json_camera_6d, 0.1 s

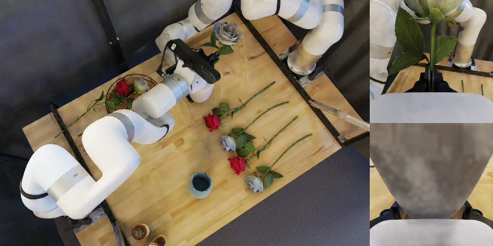R 65 -111 1317, 54 84 4, -83 54 -16, 76. L 98 -213 1016, 66 -58 49, 72 67 -17, 3. Camera 1258, 0 -28 -96
{"right": {"position": [0.065, -0.111, 1.317], "rotation": [0.154, -0.049, -0.987, -0.827, 0.540, -0.156], "gripper": 0.076}, "left": {"position": [0.098, -0.213, 1.016], "rotation": [0.229, -0.462, -0.857, 0.718, 0.674, -0.172], "gripper": 0.003}}

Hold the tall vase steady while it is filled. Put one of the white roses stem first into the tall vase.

{"right": {"position": [0.065, -0.111, 1.317], "rotation": [0.153, -0.049, -0.987, -0.827, 0.540, -0.155], "gripper": 0.066}, "left": {"position": [0.096, -0.207, 1.031], "rotation": [0.234, -0.458, -0.858, 0.724, 0.670, -0.161], "gripper": 0.000}}
